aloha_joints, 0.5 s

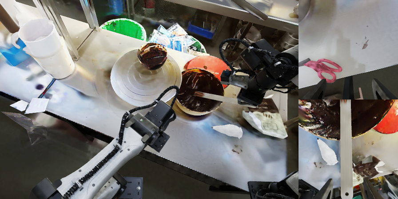R joints 28 103 103 -85 7 -33, 313 -164 197, 14 -6 -99, 86 -48 15, 48. L joints -38 68 47 -54 -1 -2, 185 170 95, 21 -14 -97, -58 -81 -1, 71. Camera 3 190 745, 46 0 -89, 2 -100 1
[-0.667, 1.185, 0.812, -0.943, -0.025, -0.038, 0.76, 0.495, 1.792, 1.790, -1.479, 0.121, -0.570, 0.52]

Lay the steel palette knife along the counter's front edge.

[-0.667, 1.185, 0.812, -0.943, -0.025, -0.038, 0.75, 0.482, 1.742, 1.571, -1.258, 0.121, -0.586, 0.43]
